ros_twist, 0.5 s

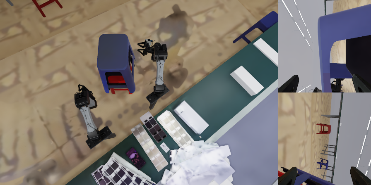R -505 -216 -89, -97 -12 -22, -22 -4 97, 92. L -457 439 56, -79 -62 -1, 3 -4 -100, 92. Camera 170 -24 1270, -21 16 -96, 60 80 0

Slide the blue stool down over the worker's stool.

right_twist: {linear: {x: 0.000, y: 0.000, z: 0.000}, angular: {x: 0.00, y: 0.00, z: 0.00}}
right_gripper: {position: 0.092}
left_twist: {linear: {x: 0.000, y: 0.001, z: -0.001}, angular: {x: -0.01, y: 0.01, z: -0.01}}
left_gripper: {position: 0.092}
